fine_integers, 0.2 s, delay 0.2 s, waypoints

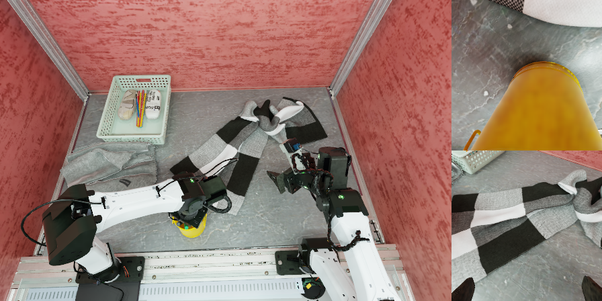R 253 -227 192, 67 46 -58, 56 -83 0, 93. L 141 72 74, 6 17 -98, -47 -86 -18, 17. Camera -83 -43 868, 51 -2 -86, -4 -100 0
25346,-22677,19181,-24556,-7570,-12720,9326,14077,7183,7371,-28668,7342,-279,1702

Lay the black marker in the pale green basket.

25341,-22671,19201,-24532,-7572,-12569,9318,13667,7832,6316,-28584,7312,381,133
